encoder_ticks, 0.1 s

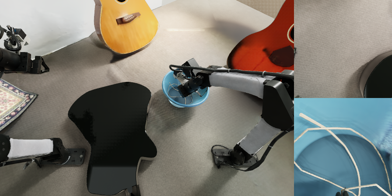R joints 33 104 67 -34 0 0, 331 -181 48, 28 19 -94, 55 -84 0, 1. L joints 12 77 98 -85 5 11, 272 444 300, 45 0 -90, 0 -100 0, 92. Camera -88 11 708, 50 0 -87, 0 -100 0
2429,3233,2816,1659,2052,2051,1,2180,2928,3165,1078,2110,2174,92

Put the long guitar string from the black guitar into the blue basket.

2430,3234,2812,1660,2053,2052,0,2180,2928,3165,1078,2110,2174,92
